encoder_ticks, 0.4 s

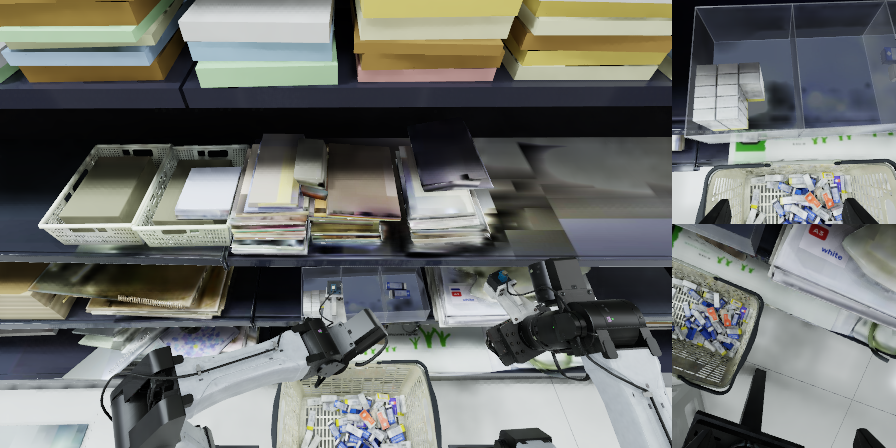R joints 3 59 72 -84 -2 -20, 188 -293 226, 32 6 -95, 39 -92 7, 76. L joints -62 92 66 -40 -34 -54, 254 37 128, 65 -2 -76, -1 -100 2, 63. Camera -83 35 882, 65 0 -76, 0 -100 0
2086,2722,2870,1087,2023,1819,76,1345,3090,2794,1589,1660,1428,63

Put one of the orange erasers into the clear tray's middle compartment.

2312,2726,2567,1320,2070,1905,37,1558,2802,2603,1508,1850,1666,61
